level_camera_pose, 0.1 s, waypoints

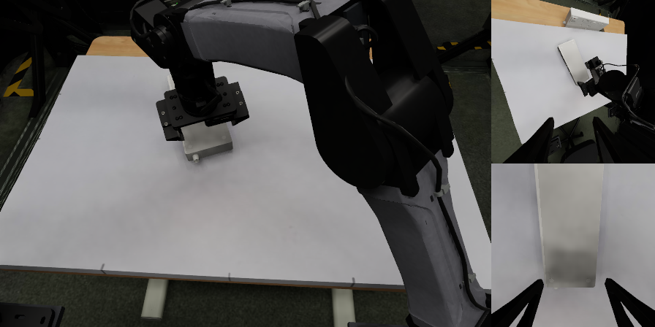R -86 493 425, -2 97 25, 96 -6 28, 91. L -268 273 426, 47 86 20, 88 -44 -19, 57. Camera 552, -3 82 57, 100 4 0
R478623356498597525596494528091 L433568357547586520588456481057

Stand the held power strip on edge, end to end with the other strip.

R477623357499597524596495526092 L433568357547586521588457481056
